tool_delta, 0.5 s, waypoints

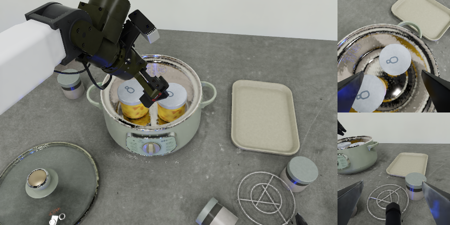R 261 465 132, -26 20 95, 96 12 24, 89. L -34 421 397, 49 81 33, 55 1 -84, 87. Camera 605, 0 80 60, 100 0 0

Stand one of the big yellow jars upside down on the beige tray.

L523504525491498510501
